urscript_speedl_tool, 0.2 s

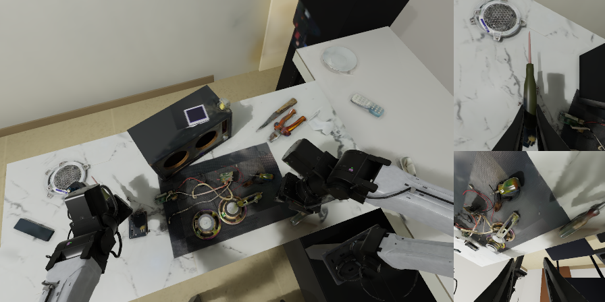R 157 607 119, -32 95 -8, 88 26 -40, 46. L -323 638 110, -32 83 45, 71 -10 69, 18. Camera 720, 0 91 41, 100 0 0

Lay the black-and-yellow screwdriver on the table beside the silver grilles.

speedl(in_tool([0.023, 0.066, 0.017, -0.17, 0.20, 0.38]), a=5) # right
rq_move(130) # right
speedl(in_tool([0.042, -0.042, 0.089, 0.17, -0.01, 0.13]), a=5) # left
rq_move(254) # left
